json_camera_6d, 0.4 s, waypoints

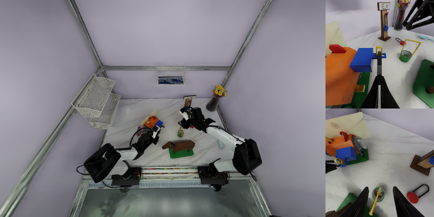R 152 104 858, -51 6 86, 75 -46 48, 49. L -35 189 853, 56 -37 74, 78 52 -34, 5. Camera 892, 1 -63 -77
{"right": {"position": [0.152, 0.104, 0.858], "rotation": [-0.418, -0.888, -0.191, 0.749, -0.456, 0.481], "gripper": 0.049}, "left": {"position": [-0.035, 0.189, 0.853], "rotation": [0.254, -0.774, -0.580, 0.785, 0.516, -0.344], "gripper": 0.005}}

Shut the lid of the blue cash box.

{"right": {"position": [0.194, 0.081, 0.843], "rotation": [-0.405, -0.902, -0.152, 0.820, -0.432, 0.377], "gripper": 0.049}, "left": {"position": [-0.035, 0.189, 0.854], "rotation": [0.255, -0.774, -0.580, 0.785, 0.516, -0.343], "gripper": 0.000}}
